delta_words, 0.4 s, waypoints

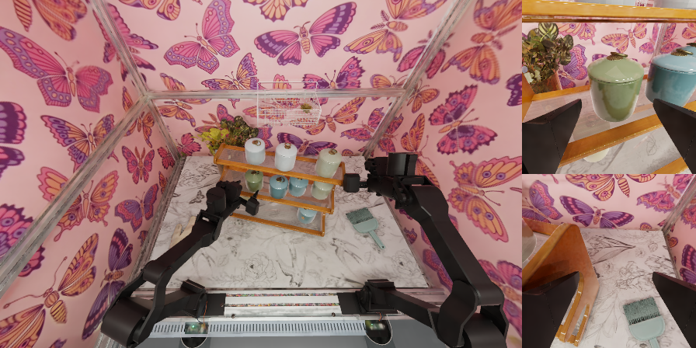R 360 522 405, -4 65 76, 100 1 5, 86. L -60 596 417, 52 24 82, 84 0 -54, 86. Camera 800, -1 77 63, 100 1 0

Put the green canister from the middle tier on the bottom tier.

R right 0 tipaway 0 L right 20 down 3 away 34 tipaway 0 open 1
